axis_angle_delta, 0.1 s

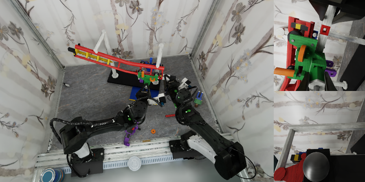R 331 -204 292, 98 21 1, 0 2 -100, 19. L 282 -88 292, 94 -34 -1, -8 -21 -97, 25. Camera -129 -4 961, 50 -3 -86, -10 -99 -2

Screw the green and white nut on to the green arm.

right position: 0.0 0.0 0.0; rotation: 0.65 0.38 0.66 0.1; gripper: 0.4
left position: 0.1 0.2 0.0; rotation: 0.95 -0.32 0.03 15.3; gripper: 1.0
